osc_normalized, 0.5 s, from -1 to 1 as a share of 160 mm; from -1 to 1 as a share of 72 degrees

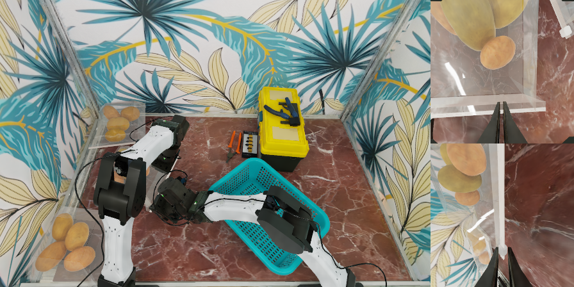R 260 250 53, 25 72 -65, -20 -62 -76, 12. L 409 237 79, 13 30 -94, 94 -33 3, 4. Camera -118 68 875, 63 -3 -78, -1 -100 3

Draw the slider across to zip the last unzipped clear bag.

[0.244, -0.080, 0.010, 0.000, -0.001, 0.002, 0.93, 0.001, 0.006, 0.003, -0.002, 0.000, 0.001, 1.00]
